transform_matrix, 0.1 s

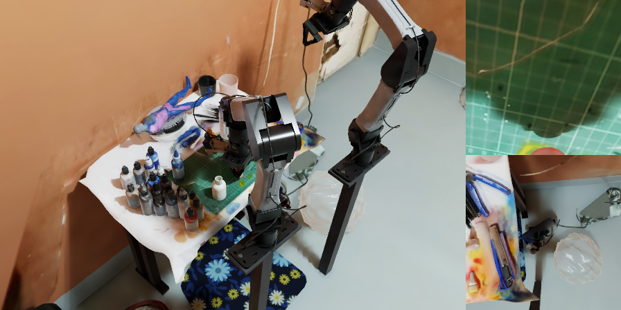R 269 -255 302, 44 0 -90, 0 -100 0, 92. L 200 118 36, -3 1 -100, 33 -94 -2, 21. Camera -404 688 1018, 50 -45 -74, -67 -74 0
right matrix: 0.897 -0.003 0.442 0.269 -0.004 -1.000 0.002 -0.255 0.442 -0.003 -0.897 0.302; gripper: 0.092
left matrix: 0.943 0.331 -0.027 0.200 0.331 -0.944 0.013 0.118 -0.021 -0.021 -1.000 0.036; gripper: 0.021

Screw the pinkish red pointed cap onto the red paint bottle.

right matrix: 0.897 -0.003 0.443 0.269 -0.004 -1.000 0.002 -0.255 0.443 -0.003 -0.897 0.302
left matrix: 0.925 0.377 0.039 0.214 0.378 -0.926 -0.019 0.105 0.029 0.032 -0.999 0.099; gripper: 0.010
